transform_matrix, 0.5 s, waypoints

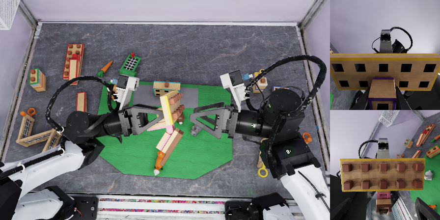R 215 -87 307, 19 98 -10, 50 -18 -85, 91. L 220 -4 293, 12 -96 25, -51 16 85, 31. Camera -1 -28 863, 38 3 -93, 3 -100 -2
right matrix: 0.845 0.501 0.187 0.215 -0.109 -0.180 0.977 -0.087 0.524 -0.846 -0.098 0.307; gripper: 0.091
left matrix: 0.855 -0.505 0.118 0.220 0.227 0.160 -0.961 -0.004 0.467 0.848 0.251 0.293; gripper: 0.031

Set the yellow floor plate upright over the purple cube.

right matrix: 0.839 0.511 0.187 0.224 -0.110 -0.177 0.978 -0.060 0.532 -0.842 -0.092 0.307; gripper: 0.092
left matrix: 0.854 -0.505 0.124 0.219 0.233 0.159 -0.959 -0.003 0.465 0.848 0.254 0.292; gripper: 0.000
